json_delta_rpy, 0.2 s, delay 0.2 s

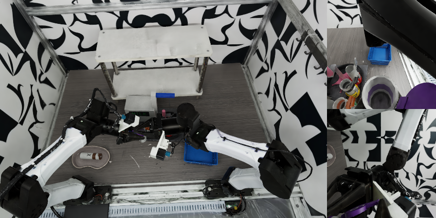R 160 58 310, -6 100 -2, 0 2 100, 0. L 184 52 224, -9 -92 -39, -100 9 2, 32. Camera -144 -34 933, 53 -1 -85, -5 -100 -2

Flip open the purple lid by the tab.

{"right": {"position": {"x": -1.1, "y": -0.8, "z": 8.8}, "rotation": {"roll": 1.5, "pitch": -1.1, "yaw": 0.5}}, "left": {"rotation": {"roll": -0.1, "pitch": -0.3, "yaw": 0.4}, "grip": 0.19}}
